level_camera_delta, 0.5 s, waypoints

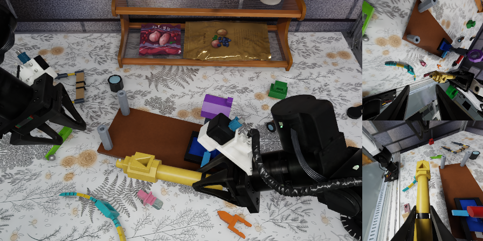R 42 449 206, -86 51 10, 24 21 95, 26. L -185 401 270, 51 86 4, 84 -50 22, 52. Camera 590, 1 81 59, 100 -1 0

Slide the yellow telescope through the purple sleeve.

R501497494499497501474 L502500500499501500501
